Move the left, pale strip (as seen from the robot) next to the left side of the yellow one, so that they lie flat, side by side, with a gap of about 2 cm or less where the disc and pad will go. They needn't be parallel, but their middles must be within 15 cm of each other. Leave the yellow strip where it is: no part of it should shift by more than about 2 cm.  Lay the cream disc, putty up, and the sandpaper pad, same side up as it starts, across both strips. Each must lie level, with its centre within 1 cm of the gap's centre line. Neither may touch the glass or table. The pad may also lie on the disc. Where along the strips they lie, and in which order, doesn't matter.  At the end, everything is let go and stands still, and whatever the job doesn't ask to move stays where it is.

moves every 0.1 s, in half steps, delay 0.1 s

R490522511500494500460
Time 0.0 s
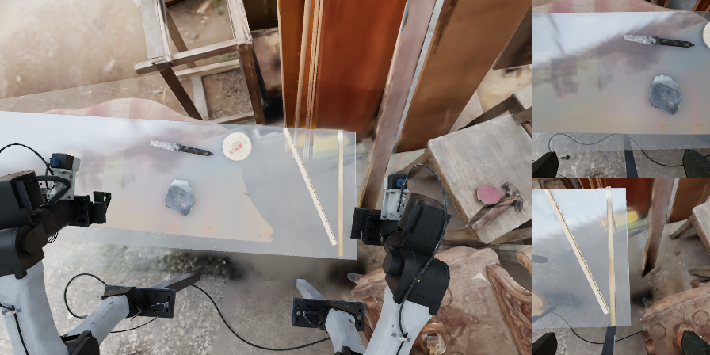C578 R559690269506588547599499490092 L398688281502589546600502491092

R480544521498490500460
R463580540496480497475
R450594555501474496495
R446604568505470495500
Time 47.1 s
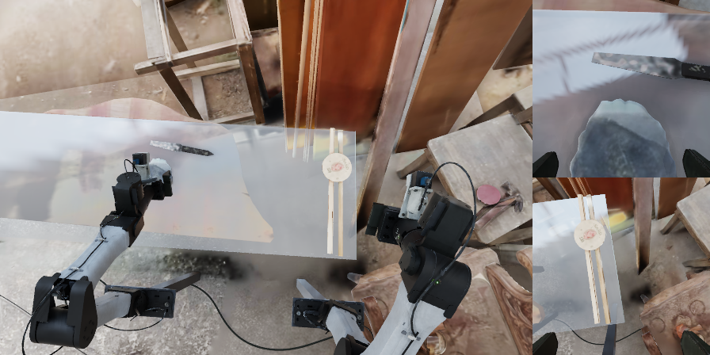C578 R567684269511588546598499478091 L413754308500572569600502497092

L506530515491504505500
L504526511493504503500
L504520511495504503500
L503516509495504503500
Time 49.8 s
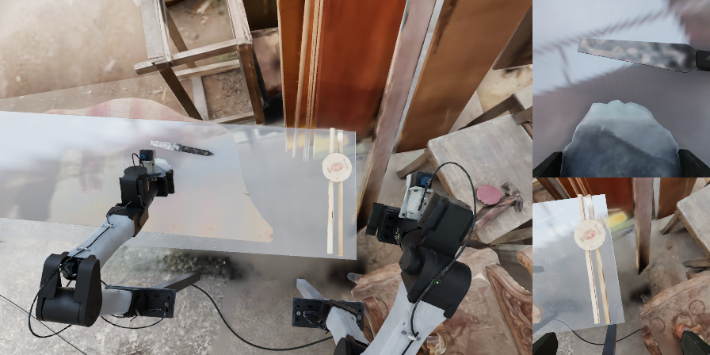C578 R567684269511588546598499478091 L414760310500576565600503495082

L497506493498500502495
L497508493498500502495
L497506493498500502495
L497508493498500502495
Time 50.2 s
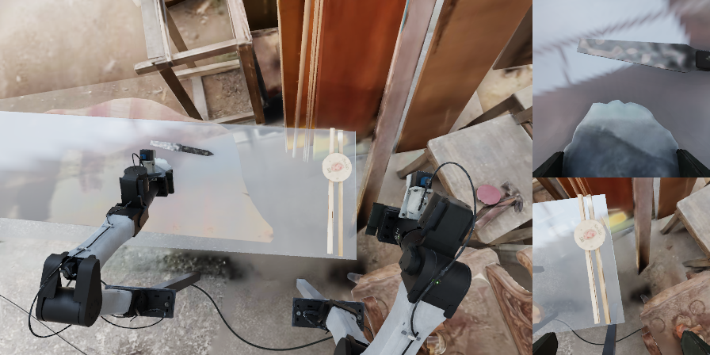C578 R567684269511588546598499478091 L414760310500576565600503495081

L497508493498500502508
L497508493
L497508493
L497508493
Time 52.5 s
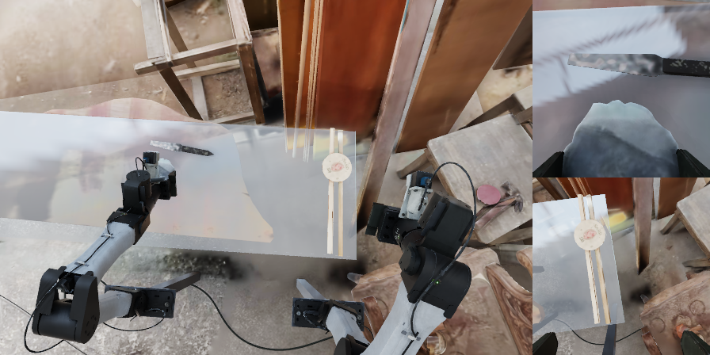C578 R567684269511588546598499478092 L424752307506572569599506486081

L641432479512514492500
L638430486512510490500
L639426493514508486500
L641432493514508486500
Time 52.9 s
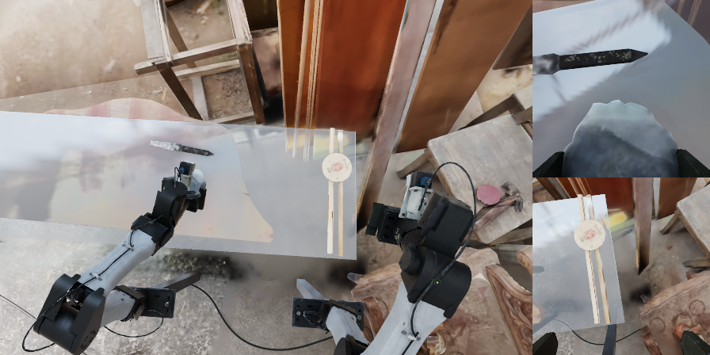C578 R567684269511588546598499478092 L448749299517573567595507469081

L642448489510508488500
L642458485506508487500
L644456485506508487500
L648452486507508485500
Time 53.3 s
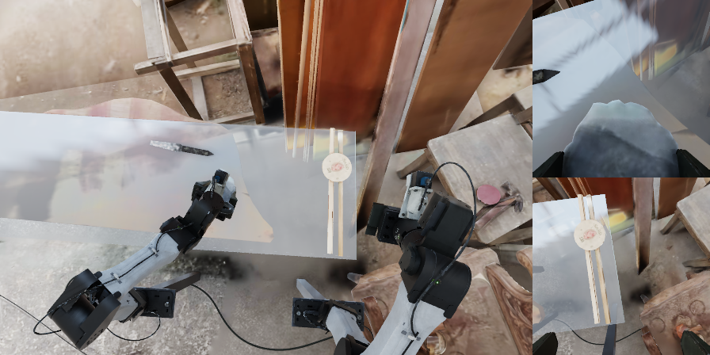C578 R567684269511588546598499478092 L471749292525573564590507457081

L653452485507508485500
L653454483505508485500
L651456481504510487500
L651456481502510486500
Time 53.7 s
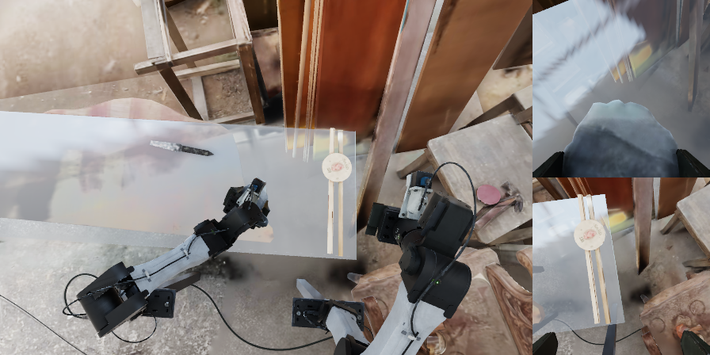C578 R567684269511588546598499478092 L495748287534573560584506446081

L652456479502512486500
L652456477500512486500
L653460473500514488500
L655462469500514488500
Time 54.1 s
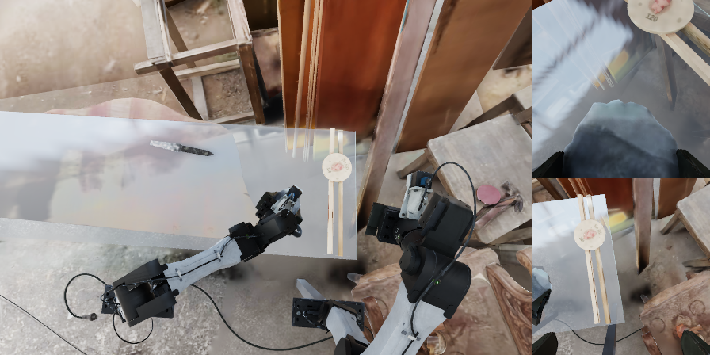C578 R567684269511588546598499478092 L519747281541572556577505436081

L656464465498516489500
L646470465496516489500
L635476466495518491500
L600492472495514495500
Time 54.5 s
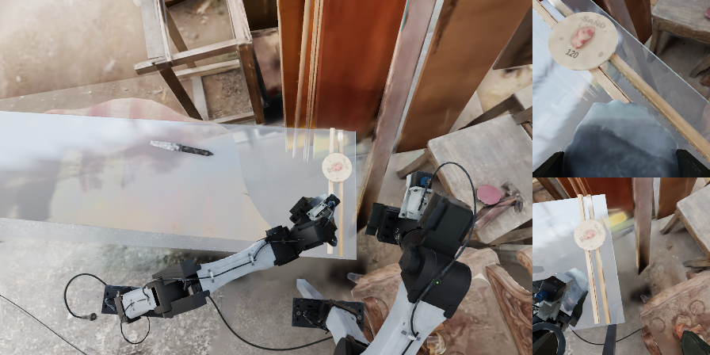C578 R567684269511588546598499478092 L542747276548571551570503429081

L573506476494510501500
L539512482493506503500
L522508489494504501500
L513492494
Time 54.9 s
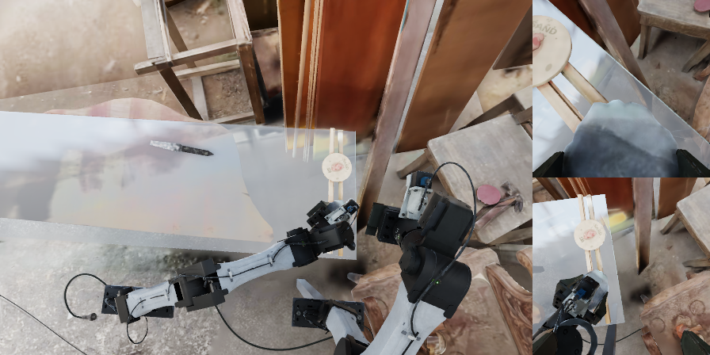C578 R567684269511588546598499478092 L549754273546575548567505426081

L517476497497502491500
L520470499498500489500
L520468499498500489500
L522468500498500489500
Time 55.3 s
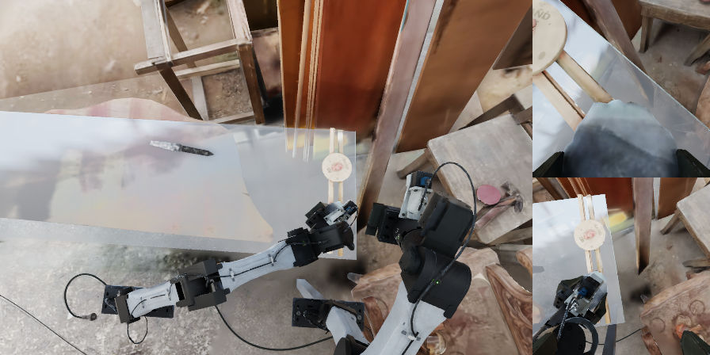C578 R567684269511588546598499478092 L548754273545576547567506426081

L522468500498500488500
L524466500498500488500
L522468500498500488500
L522468500498500488500
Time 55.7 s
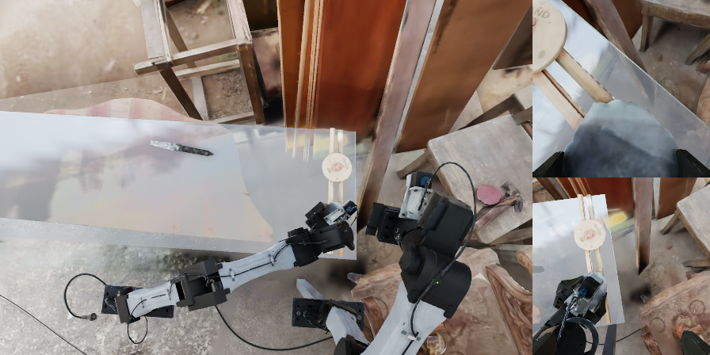C578 R567684269511588546598499478092 L549754273545576547567506426081

L522466502500500488500
L522466500500500488500
L522466500498500488500
L522468500498500488500
L522466500498500488500
L522466500498500488500
L522466500498500488500
L524466500498500488500
L524466500500500488500
L520470501500500488500
L516478501500500490500
L514480500500500490500
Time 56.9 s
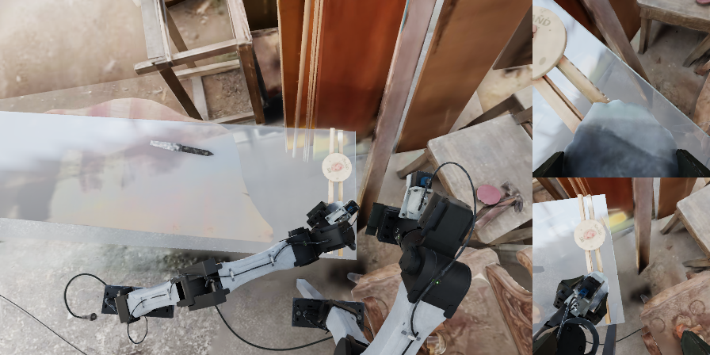C578 R567684269511588546598499478092 L549753273546575547567505426081

L514480500500500490500
L514480498500500490500
L514480498500500490500
L514480500500500490500
L516488499499500492500
L516498499499500494500
L516504499
L516510499499500496500
L516506499
L518502499499500494500
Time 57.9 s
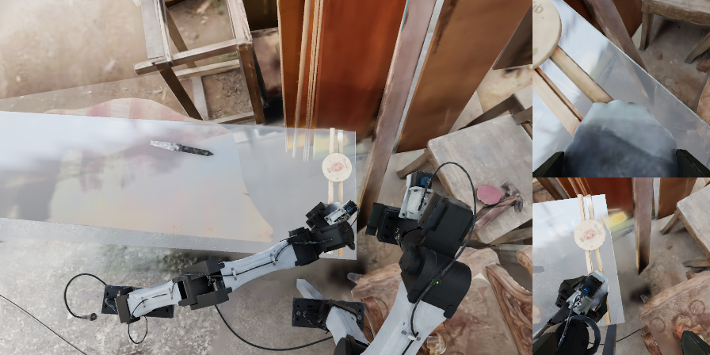C578 R567684269511588546598499478092 L549757273544577546567506426080

L518496499499500494500
L518494499499500494500
L516492499499500494500
L512492498
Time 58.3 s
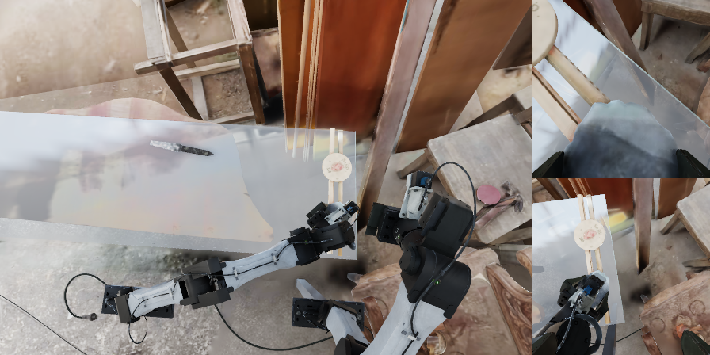C578 R567684269511588546598499478092 L550757273545577546567506426080

L512494498
L512492498
L512494498
L513492496
L512494498
L512494498
L512492498
L512492498
L513494496
L513494496
L512492498
L512494498
L512492498
L512494498
L513492496
L512492498
L512492498
L513492496
L512494498
L513494496
L512494498
L516486499499500494500
L520478499500500490500
L522476500500500490500
L522474500500500490500
L522476500500500490500
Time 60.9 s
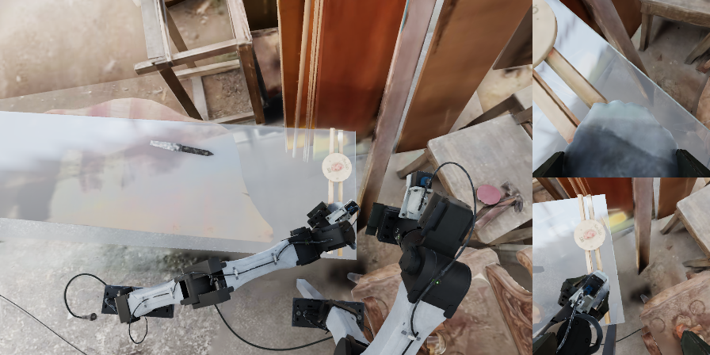C578 R567684269511588546598499478092 L551757273545576547567506426080

L518482499499500492500
L516490499499500494500
L514492498499500494500
L514494498
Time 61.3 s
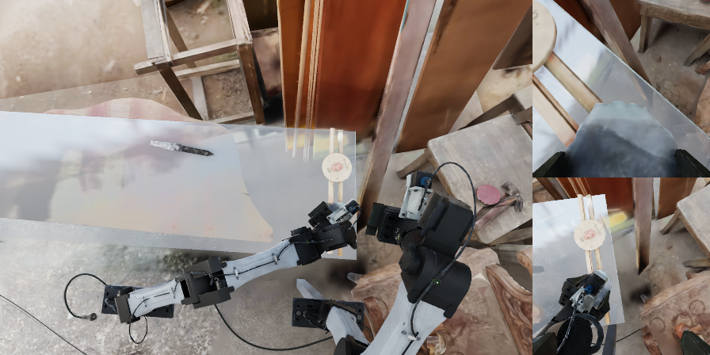C578 R567684269511588546598499478092 L551757274546576547567505426079

L513496496
L513496496
L512494498
L512494498
L513494496
L512494498
L512494498
L512494498
L512494498
L513494496
L512494498
L512494498
L512494498
L512494498
L512494498
L512494498
L511494498
L509494497
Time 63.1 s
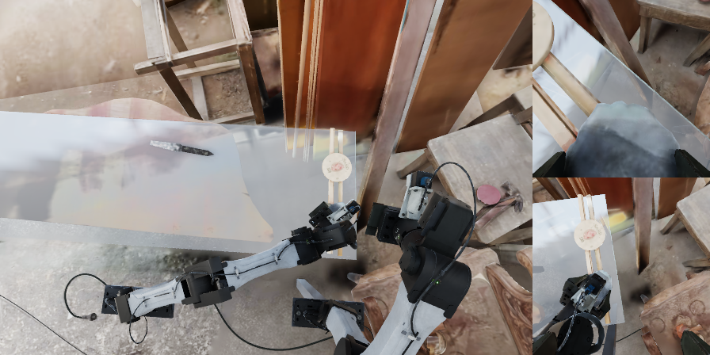C578 R567684269511588546598499478092 L552757274546575547567505426079

L506492499
L504494499
L504494499
L504494501
L504494501
L504494501
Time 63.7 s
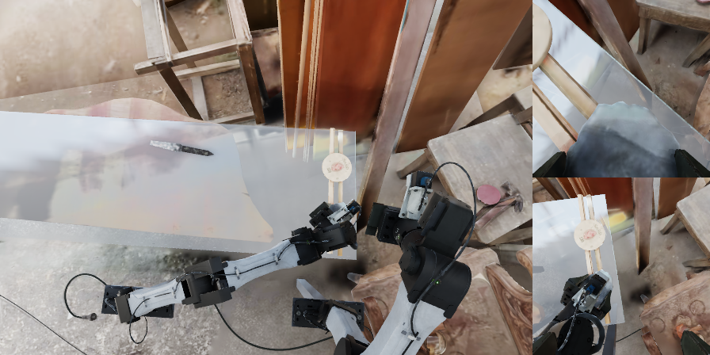C578 R567684269511588546598499478092 L552757273547575547567505426079

L504494501
L504494501
L504494501
L504494501
L504494501
L504494501
L506472501501498496514
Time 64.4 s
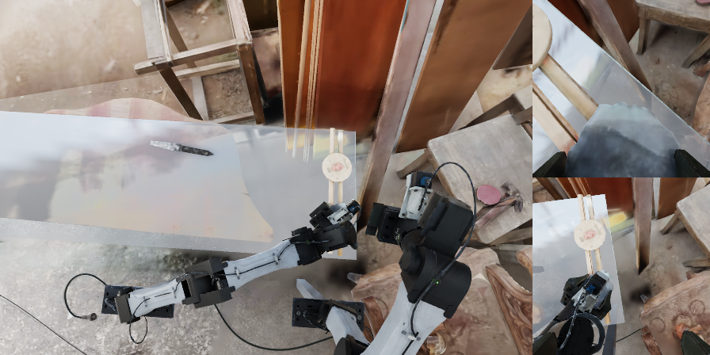C578 R567684269511588546598499478092 L552757273547575547567504426079

L508448501501498492513
L510406504505498485507
L507374505505500481500
L477350494507500481500
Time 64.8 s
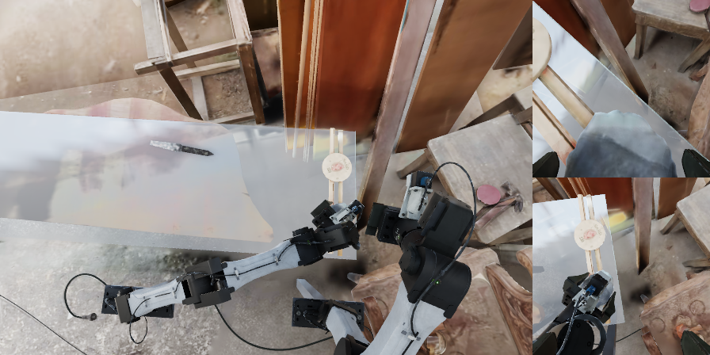C578 R567684269511588546598499478092 L554754273549574547567503426091

L448318481508500479500
L425314473508498479500
L427328474508498479500
L442374480507498483500
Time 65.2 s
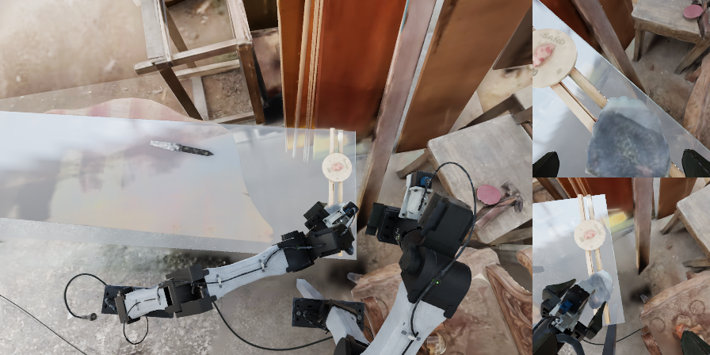C578 R567684269511588546598499478092 L545735269553570547566500425091

L452420486504498488500
L464454494503498494500
L476464498503496494500
L484454501503496492500
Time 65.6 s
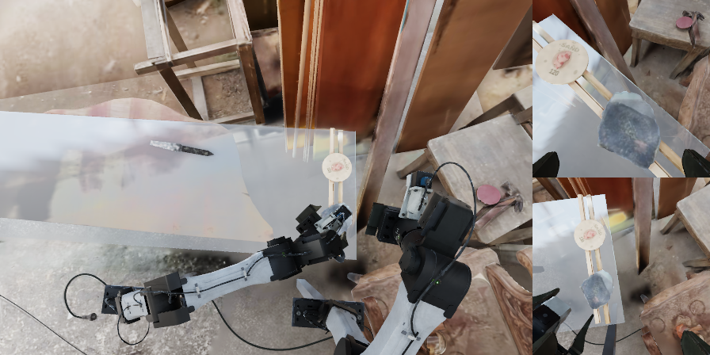C578 R567684269511588546598499478092 L541732268554570547566499425091

L486450502504496490500
L486450502503498492500
L486450502505498493500
L486450502505498493500
L486450502505498493500
L486450502505498493500
L486450502505498493500
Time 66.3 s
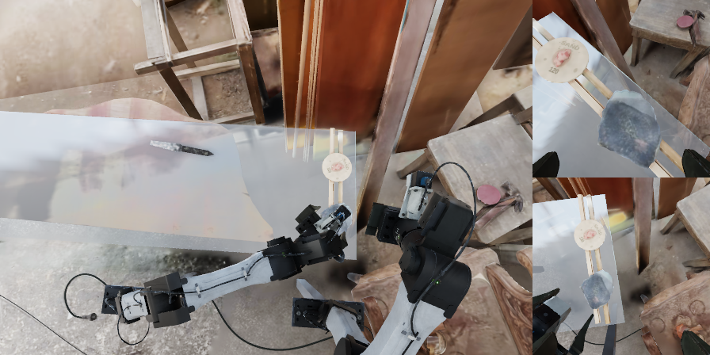C578 R567684269511588546598499478092 L541732267554570547567499425091

L488450502505498493500
L491456503503498492500
L495472503503498494500
L495492503
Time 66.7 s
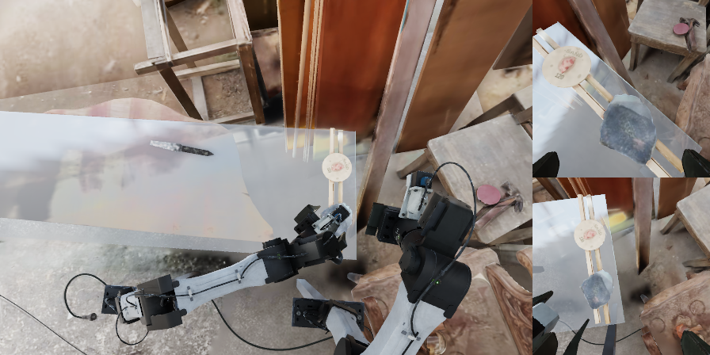C578 R567684269511588546598499478092 L540725267556567548566498425091

L495500505
L495498505
L497494506
L497494506
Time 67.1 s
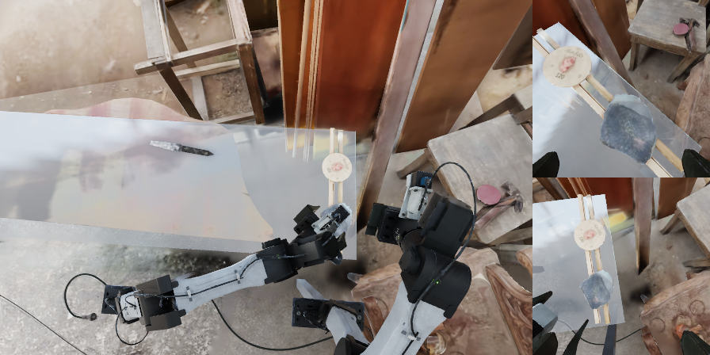C578 R567684269511588546598499478092 L540726267556567548566498425091

L497494506
L499494506
L499494504
L497494504
L497494506
L497494506
L497494506
L497494506
L497494504
L497494504
L497494504
L497492504
L497492504
L497494504
L499494504
L499498504
hold
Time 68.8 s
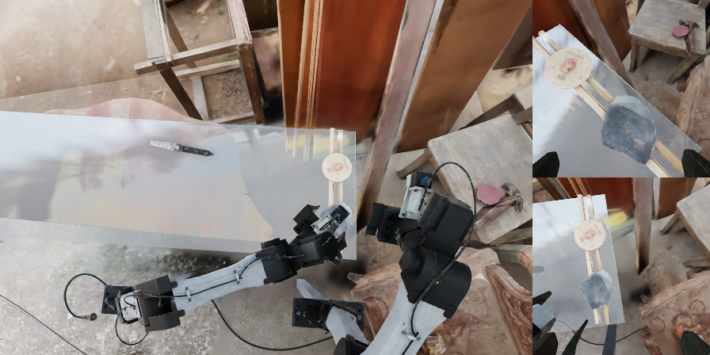C578 R567684269511588546598499478092 L540725267556567548567498425091

done
